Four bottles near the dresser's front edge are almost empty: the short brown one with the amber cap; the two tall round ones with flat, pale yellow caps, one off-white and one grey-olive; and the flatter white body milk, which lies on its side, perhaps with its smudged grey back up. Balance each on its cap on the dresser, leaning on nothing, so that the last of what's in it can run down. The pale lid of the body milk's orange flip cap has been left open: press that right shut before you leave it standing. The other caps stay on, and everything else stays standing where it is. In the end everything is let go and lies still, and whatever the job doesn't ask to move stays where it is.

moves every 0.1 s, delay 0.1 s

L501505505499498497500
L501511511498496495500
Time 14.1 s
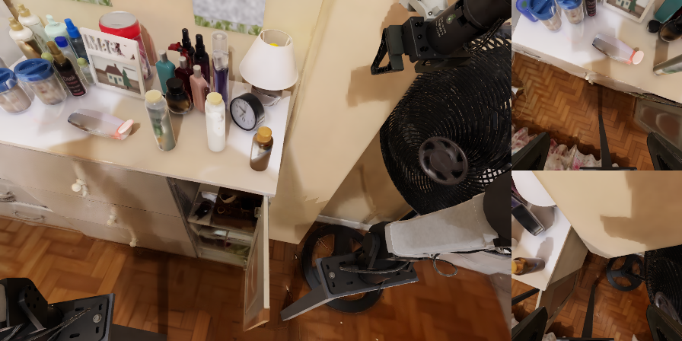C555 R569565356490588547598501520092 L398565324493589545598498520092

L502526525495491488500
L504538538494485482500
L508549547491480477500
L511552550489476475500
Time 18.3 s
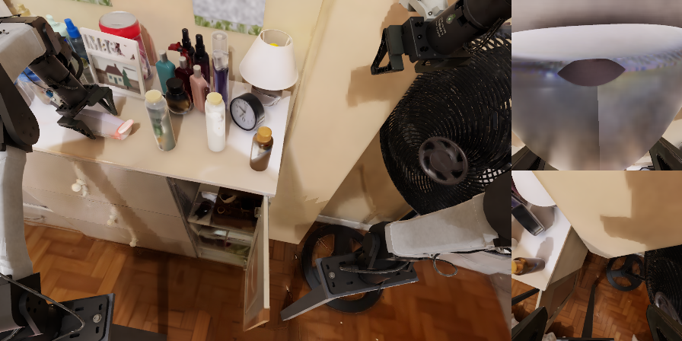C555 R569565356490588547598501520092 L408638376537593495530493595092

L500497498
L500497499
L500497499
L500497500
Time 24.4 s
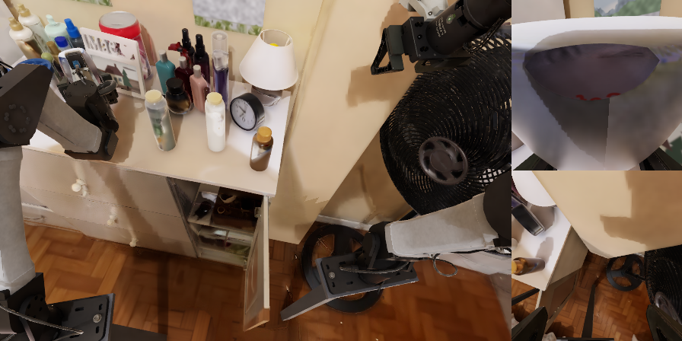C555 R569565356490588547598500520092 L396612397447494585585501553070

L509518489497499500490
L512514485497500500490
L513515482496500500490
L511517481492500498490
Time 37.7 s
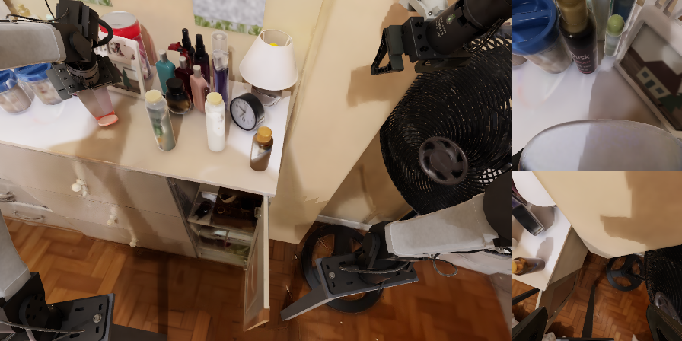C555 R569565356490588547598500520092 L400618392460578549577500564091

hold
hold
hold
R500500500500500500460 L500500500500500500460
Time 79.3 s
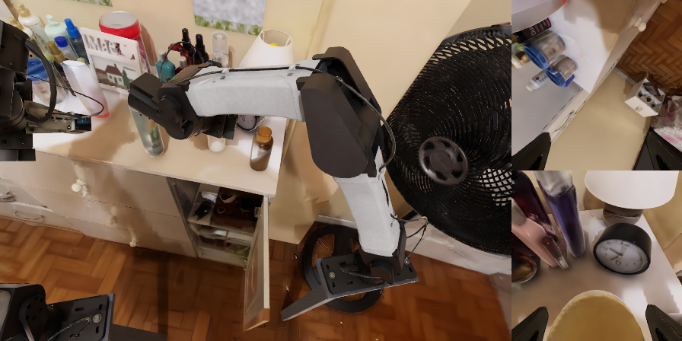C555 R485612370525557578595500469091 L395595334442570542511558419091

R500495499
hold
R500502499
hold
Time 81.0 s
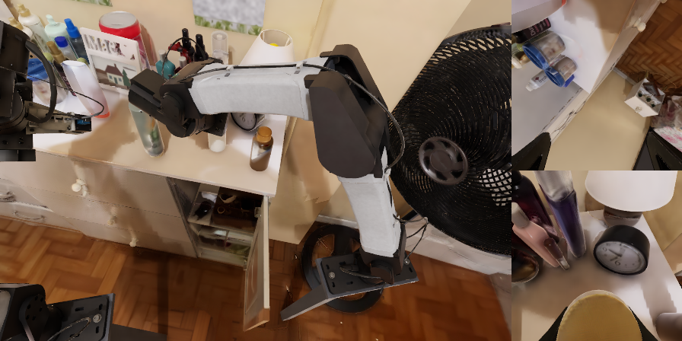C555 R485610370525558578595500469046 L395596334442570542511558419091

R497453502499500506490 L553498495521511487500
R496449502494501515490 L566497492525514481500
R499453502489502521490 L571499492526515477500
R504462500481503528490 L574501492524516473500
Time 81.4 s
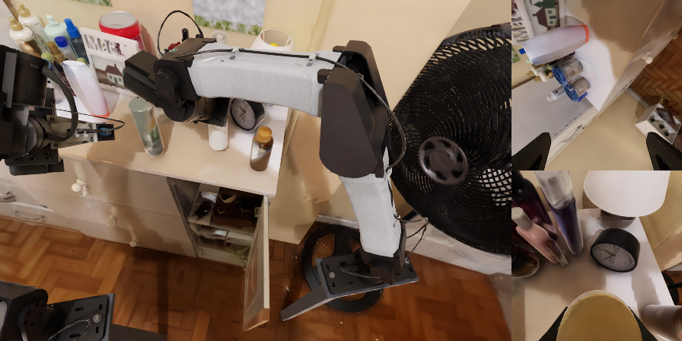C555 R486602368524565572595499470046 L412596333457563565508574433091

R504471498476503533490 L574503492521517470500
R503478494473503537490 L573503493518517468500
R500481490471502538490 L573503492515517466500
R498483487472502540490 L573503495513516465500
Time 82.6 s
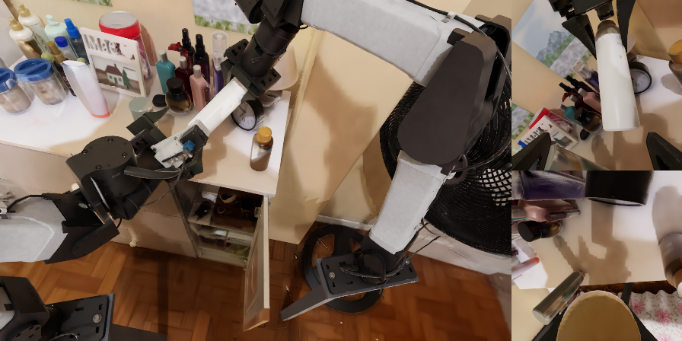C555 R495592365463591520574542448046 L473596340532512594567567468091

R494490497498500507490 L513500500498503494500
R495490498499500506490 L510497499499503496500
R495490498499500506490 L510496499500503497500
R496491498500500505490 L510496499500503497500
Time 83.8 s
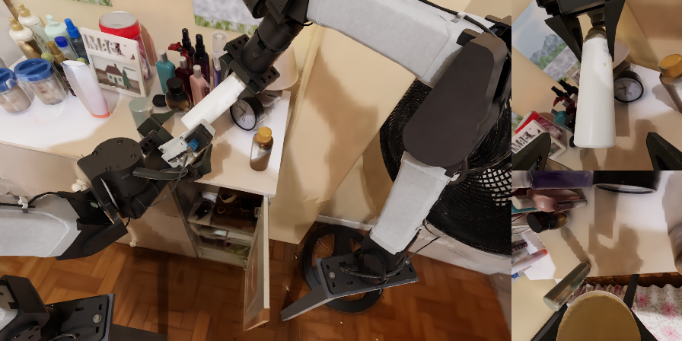C555 R493589364456588518571546448046 L477596340536511592570562465091

R500502500
R500502500
R500502500
R500502500
L502500509
L505500517500500501500
L510501527
L511503533500501502500
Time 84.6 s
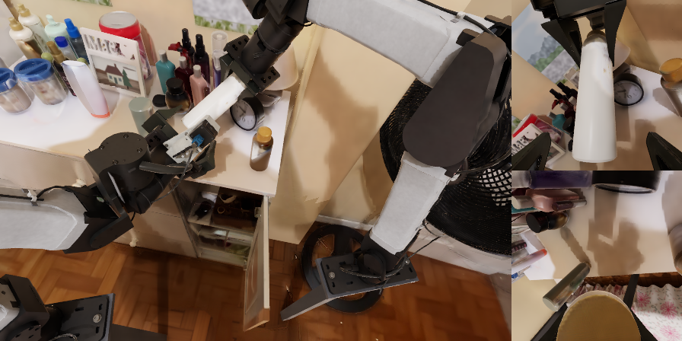C555 R493589364456588518572546447046 L479596344537512592570562464091

L509503528
L506502520
L502500510
L500500505
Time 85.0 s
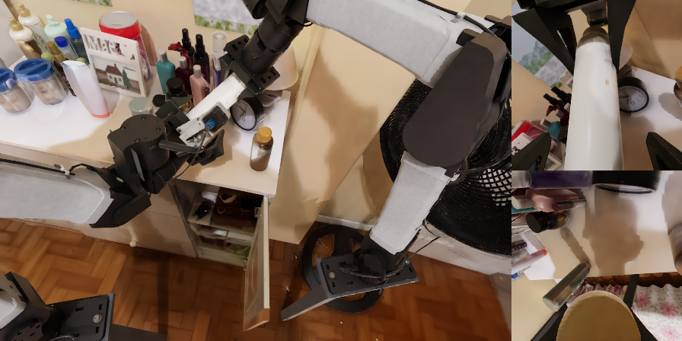C555 R493589364456588518572546447046 L482597352538513592569562463091

L498500503
L497501503
L497500503
L497500503
L497500502
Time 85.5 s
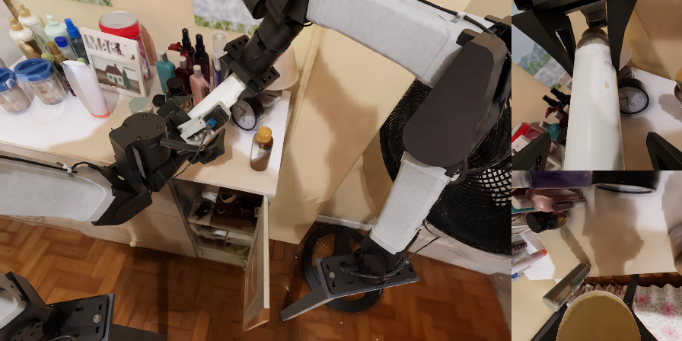C555 R493589364456588518572546447046 L483597352538513592569562463091

L498500501
hold
hold
hold
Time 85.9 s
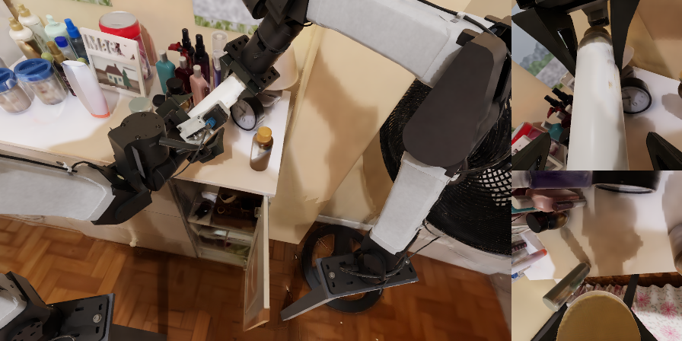C555 R493589364456588518572546447046 L482597353538512592568563464091

L500501500500500500460
L500501500500500500460
L500501500499500500460
L500500500499500500460
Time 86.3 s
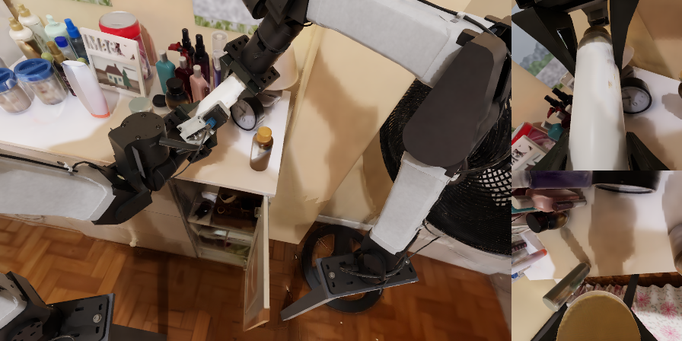C555 R493589364456588518572546447046 L482597353538512592568563464049

L501500499500500500460
L501500499500500500460
L501500499499500500460
hold
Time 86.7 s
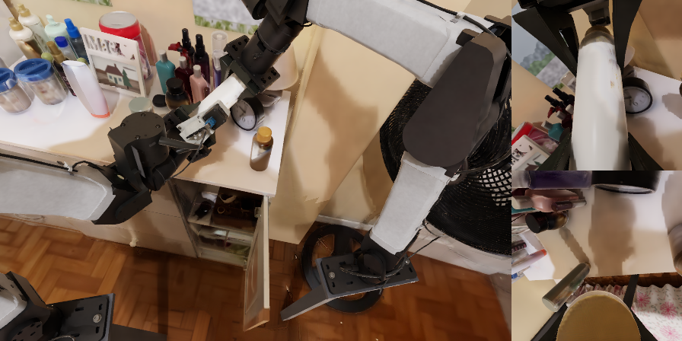C555 R493589364457588518572546447046 L482597353537512592568563464046

hold
hold
hold
R500500501500500500540
R500500501500500500540
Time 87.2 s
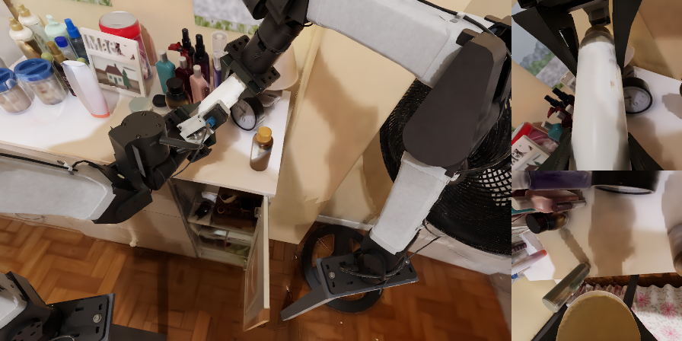C555 R493589364457588518571546447050 L482597353537513592568563463046

R500500500500500500538 L499499500
R500500500500500500509 L499492500503500497490
L499492500503500497490
L499496499
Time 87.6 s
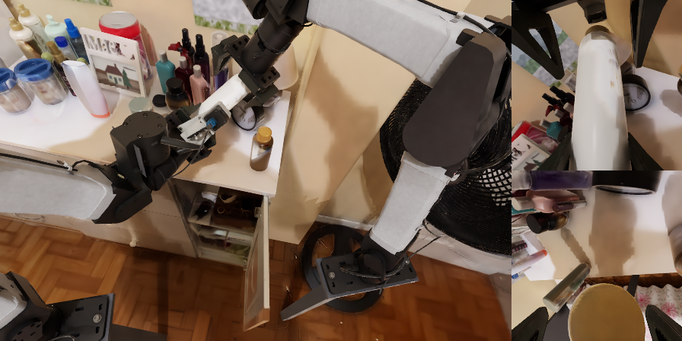C555 R493589364456588518571546447091 L482598353537514592568563463046

hold
hold
R502496499 L498500499499499504490
R504492498 L497500500498499508490
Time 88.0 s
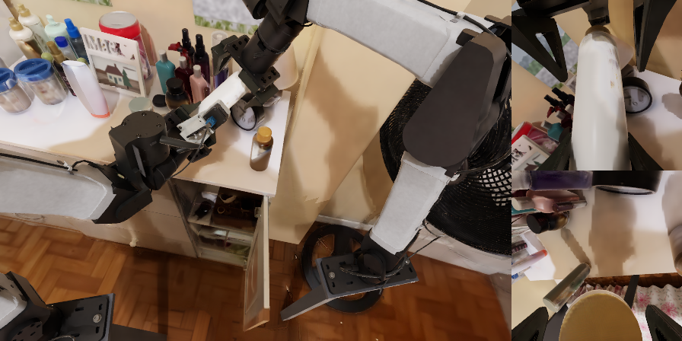C555 R493589364456588518571546447091 L482597353537513592568563463046

R509481496500501500500 L495497501495498518490
R513469494 L495485503496498525490
R518454493502503501500 L495470507499499531490
R522445491503503502500 L496460510501501534490
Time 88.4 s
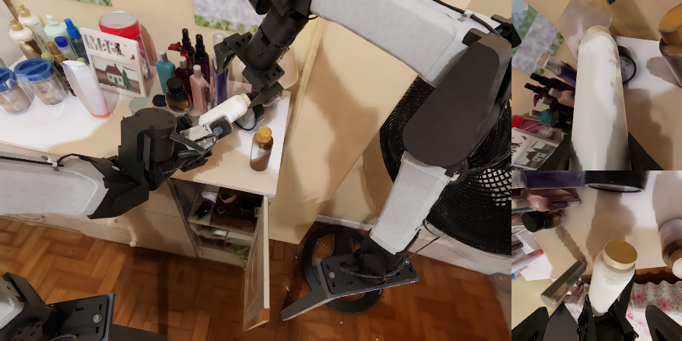C555 R496586362459590515572542445091 L479606351531537588551571452046

R525437488505504502500 L495462509500503537490
R528435486505504502500 L495467508498505539490
R533446488505506502500 L495471508497507540490
R537458493506508502500 L496474509496509540490
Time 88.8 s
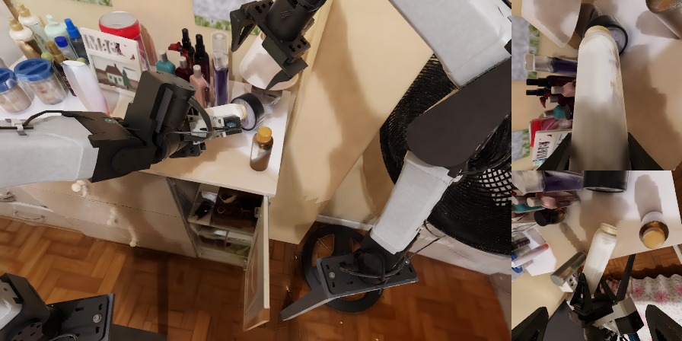C555 R504568357459590516571542443091 L476601352515558580517579441046

R542483497503510501500 L496483510494511541490
R545499499502512500500 L495492508491512542490
R544518500500512499500 L495494508490514542490
R540529501499511499500 L495493508489515541490
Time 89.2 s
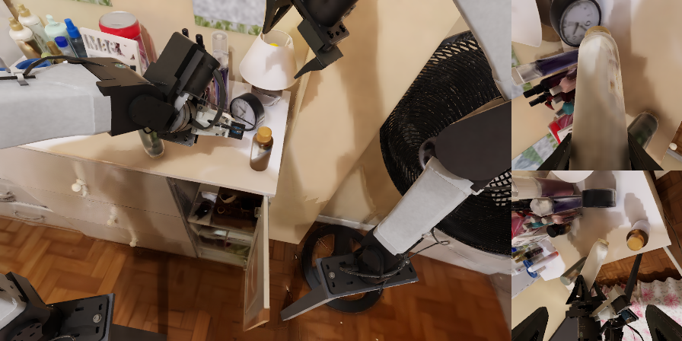C555 R517562357459588525563547438091 L473598352496571570477567430046

R529528500498509499500 L495494509489516539490
R521522498498506500500 L495495509489516538490
R511511497 L495499508488516535490
R507505496 L494501507488515533490
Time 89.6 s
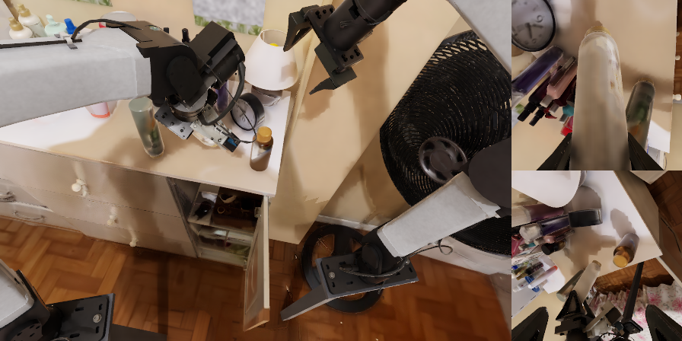C555 R526570358462588528557546432091 L471598352477578558444538426046

R504501496 L494505507490514529490
R503501497 L495509506490514526490
R503501497 L496517505493511521490
R503502497 L497523504495509516490
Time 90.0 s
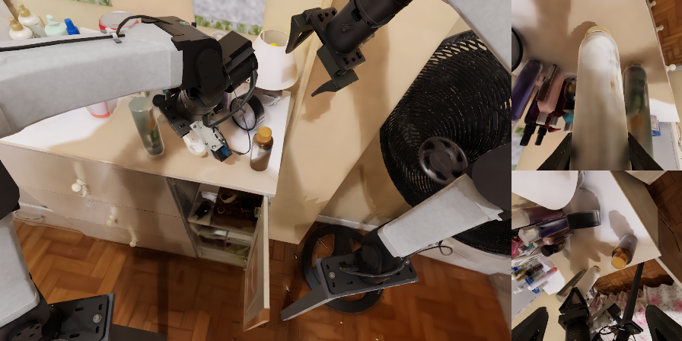C555 R527570358462588528556546431091 L470602353464578551429513431046

R503501498 L498523503497506512490
R501501499 L495526499497504511490
R500500499 L494524497496503510490
L494520497497503509490
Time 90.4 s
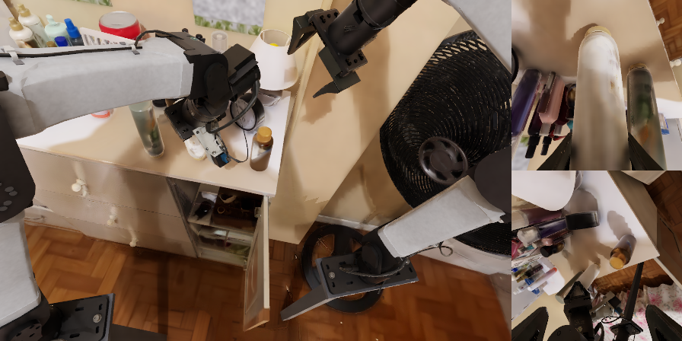C555 R527571357462588528556546431091 L470607355463577552426509434046

L495514497497502508490
L495510497497502508490
L494509497497502508490
L494509497497502508490
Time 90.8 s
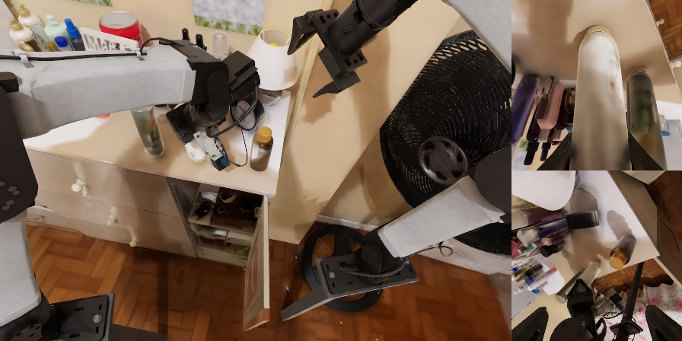C555 R527571357462588528556546431091 L470609355463577552425508434046

L495509497497502508490
L494509497497502508490
L495508497498502507490
L496504498499501505490
L497504498499501504490
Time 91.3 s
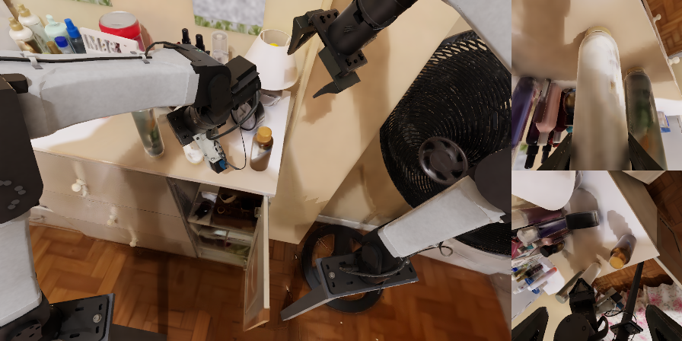C555 R527571357462588528556546431091 L470610355460576552424504435046

L498504499
L499504499
L499504499
L499504498
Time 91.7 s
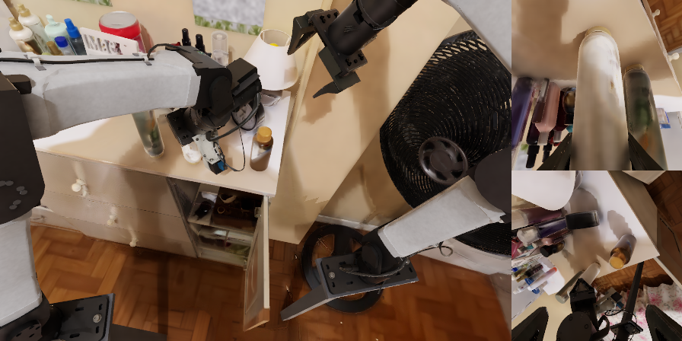C555 R527571357462588528556546431091 L469610355458574552423502436046

L500504498
L500504498
L500503499
L500503499
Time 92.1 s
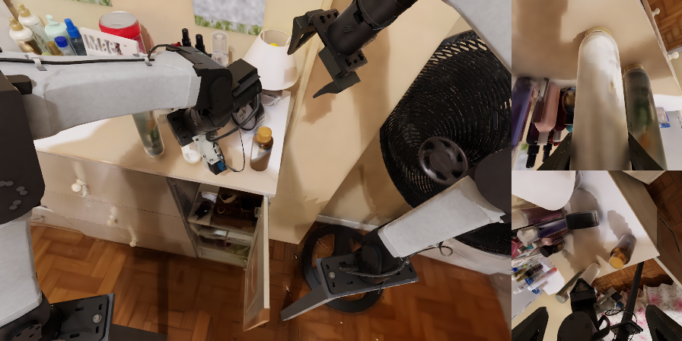C555 R527571357462588528556546431091 L469610355458574552423502436046

L500503499
L500503499
L500503499
L500503499
L501503499498500499540
L501503499498500499540
L501501500499500499538
L502495502502500498509
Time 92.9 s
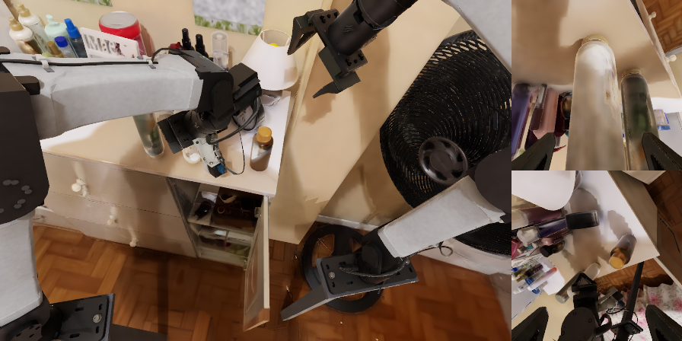C555 R527571357462588528556546431091 L469613354458575550423499436085

L501492502503500498500
L501492502
L501492502
L501491502
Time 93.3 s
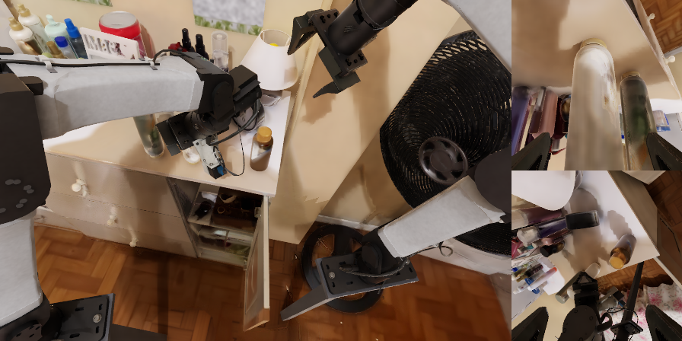C555 R527571357462588528556546431091 L469613354458576550423499436091

L503488499
L505484497502501499500
L510473490504503498500
L517461484506505496500
L521455481514504490500
L519456482520500485500
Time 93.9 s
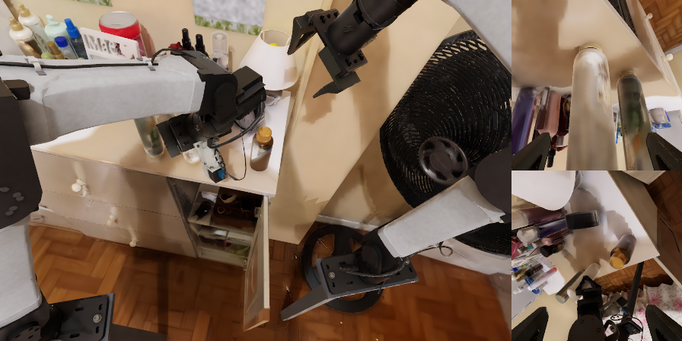C555 R527571357462588528556546431091 L472609350460576552420499440091

R498504499502498497500 L511468481525494479500
R496508497503496495500 L504481481527490476500
R490518493507490488500 L498490481527486473500
R486526489510485482500 L494493482526484471500
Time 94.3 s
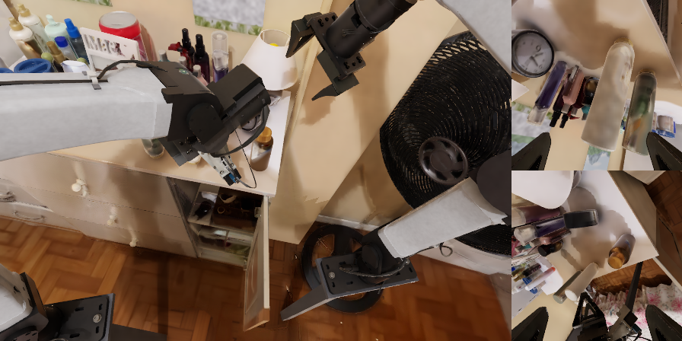C555 R526572356463589528558545433091 L478600344477567571425534443091

R484534487514480475500 L491495482525483468500
R485538488518478472500 L489497483524483465500
R487540489521477470500 L488499482522484464500
R490540490523478469500 L487502482520484463500
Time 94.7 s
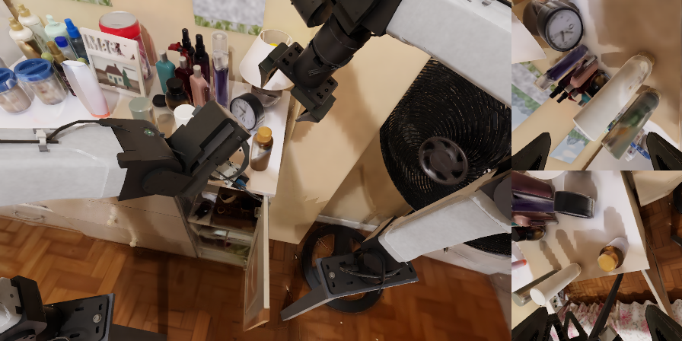C555 R517584349474591532580538454091 L477600338488551585452572450091

R494540494526480469500 L486505482518485462500
R497539498528481469500 L486507482517485460500
R503534501526485471500 L485509481515486460500
R506528504524488474500 L485511481514487459500
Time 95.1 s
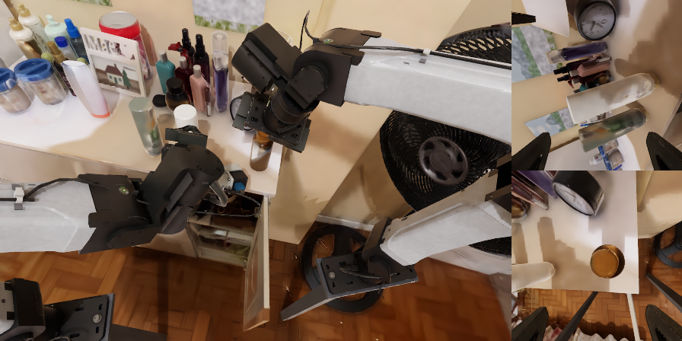C555 R511600343488587548596522484091 L475603332496536593493593464091

R507519507519493480500 L484512481513488458500
R507514507515496483500 L484514482512489458500
R505507507510498488500 L485515484509491464500
R503505506507499491500 L487519486505493471500
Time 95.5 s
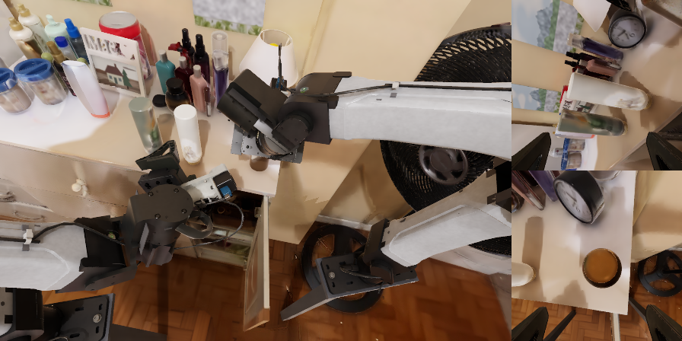C555 R512607343497579561600508495091 L472605326501520598541590482091

R502503505505500494500 L489517490502495480500
R501504504503500495500 L492513493501496485500
R500505503503499495500 L495508496501497491500
R500505502502499495500 L497507497500497495500
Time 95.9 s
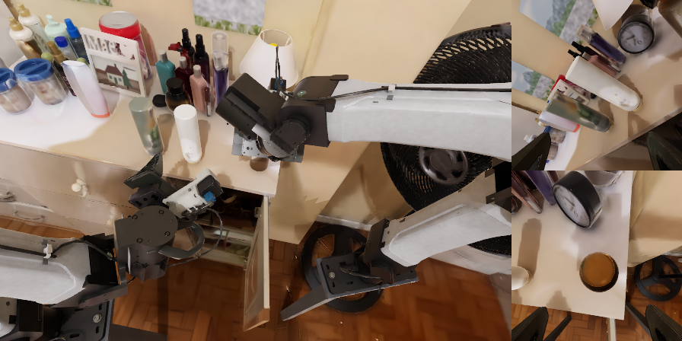C555 R512607344499577563600506496091 L469609323501515599560579487091

R501504501502499496500 L498506498
R501502501 L499505498
L499505499
L499505499
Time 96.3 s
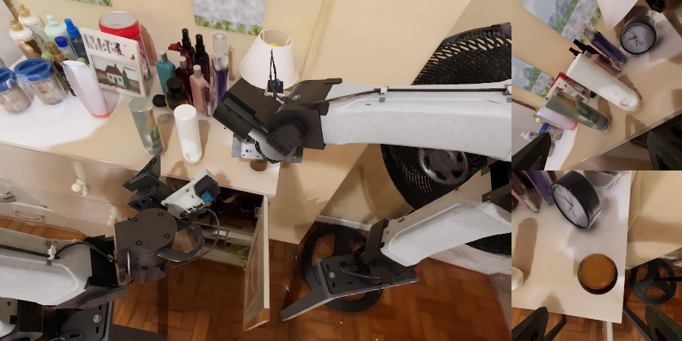C555 R512608344501576565600502496091 L469609323500515599563577489091

L499504499
L500502499
hold
hold
